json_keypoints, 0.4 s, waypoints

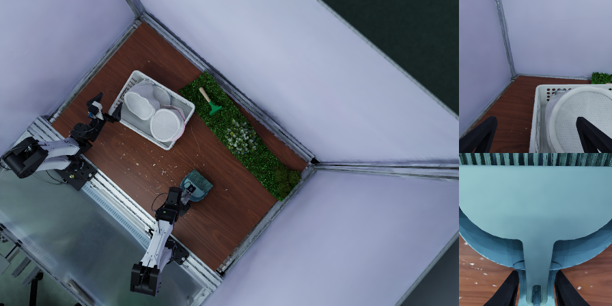R 204 -204 26, 16 0 -99, 0 -100 0, 43. L 350 328 152, 97 24 -4, 24 -97 -6, 93. Camera 482 -261 1391, 3 3 -100, 66 -75 0
{"right": {"points": [185.2, -203.5, 144.3, 204.3, -172.6, 25.7, 204.1, -235.2, 25.9]}, "left": {"points": [233.3, 299.0, 157.1, 363.1, 272.7, 148.8, 336.5, 382.5, 155.5]}}

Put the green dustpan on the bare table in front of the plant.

{"right": {"points": [182.9, -203.9, 168.3, 200.5, -173.0, 49.4, 200.3, -236.1, 49.8]}}
